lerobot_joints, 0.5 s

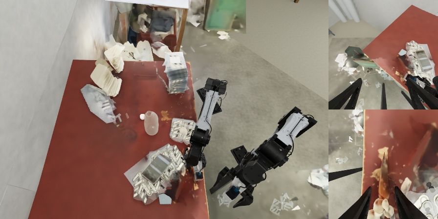R joints 49 122 87 -33 -10 -22, 295 162 30, 11 41 -91, 96 -29 -1, 51. L joints 20 63 72 -56 0 0, 279 333 278, 65 24 -72, 34 -94 -1, 94. Camera 535 353 1079, -18 -49 -85, -94 35 0
{"right_j1.pos": 49.4, "right_j2.pos": 122.0, "right_j3.pos": 87.3, "right_j4.pos": -32.5, "right_j5.pos": -10.4, "right_j6.pos": -21.9, "right_grip.pos": 54, "left_j1.pos": 20.5, "left_j2.pos": 62.6, "left_j3.pos": 72.5, "left_j4.pos": -56.3, "left_j5.pos": 0.3, "left_j6.pos": 0.2, "left_grip.pos": 100}

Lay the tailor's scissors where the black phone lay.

{"right_j1.pos": 49.3, "right_j2.pos": 123.2, "right_j3.pos": 86.4, "right_j4.pos": -31.3, "right_j5.pos": -9.6, "right_j6.pos": -21.1, "right_grip.pos": 53, "left_j1.pos": 20.5, "left_j2.pos": 62.6, "left_j3.pos": 72.5, "left_j4.pos": -56.3, "left_j5.pos": 0.3, "left_j6.pos": 0.2, "left_grip.pos": 100}
